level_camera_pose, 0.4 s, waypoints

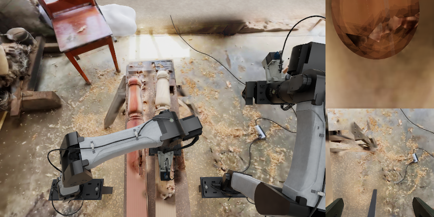R 314 502 288, 1 89 45, 100 -1 0, 92. L 4 677 144, -7 100 -2, -100 -7 0, 65. Camera 728, 0 90 43, 100 0 0
R579625322501589545600499500092 L501669286493600498400493500065

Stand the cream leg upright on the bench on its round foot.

L497639288518598508402518497050
